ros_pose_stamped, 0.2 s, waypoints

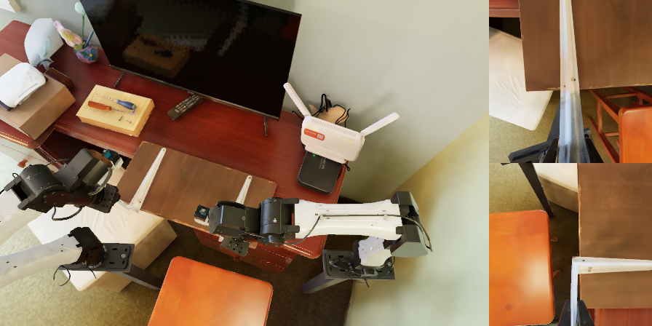R 39 -1 191, 16 42 -89, 95 -31 3, 6. L 129 315 189, 31 -11 -94, -32 -95 1, 23. Camera -163 -42 962, 47 0 -88, 3 -100 1
right_pose: {position: {x: 0.0392, y: -0.0013, z: 0.1906}, orientation: {x: -0.785, y: -0.574, z: -0.196, w: 0.126}}
right_gripper: {position: 0.0060}
left_pose: {position: {x: 0.1291, y: 0.3148, z: 0.1893}, orientation: {x: 0.973, y: -0.159, z: 0.164, w: 0.030}}
left_gripper: {position: 0.0226}

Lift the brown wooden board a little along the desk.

right_pose: {position: {x: 0.0284, y: -0.0056, z: 0.1782}, orientation: {x: -0.793, y: -0.568, z: -0.182, w: 0.122}}
right_gripper: {position: 0.0000}
left_pose: {position: {x: 0.1315, y: 0.3078, z: 0.1726}, orientation: {x: 0.976, y: -0.164, z: 0.144, w: 0.023}}
left_gripper: {position: 0.0000}
